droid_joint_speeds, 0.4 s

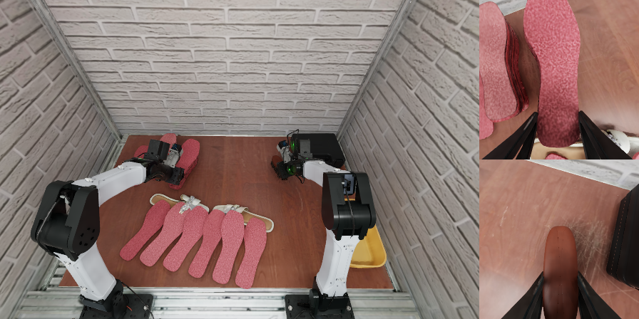R joints 2 118 77 -12 -12 -16, 511 -252 51, 57 23 -79, 37 -93 0, 43. L joints -13 107 72 -22 0 8, 451 204 82, 51 -11 -85, -33 -94 -8, 56. Camera -52 -57 802, 63 -1 -78, 0 -100 1

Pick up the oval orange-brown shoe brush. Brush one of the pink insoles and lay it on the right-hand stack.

[0.00, 0.00, 0.00, 0.00, 0.00, 0.00, 0.70, 0.00, 0.00, 0.00, 0.00, 0.00, 0.00, 0.51]
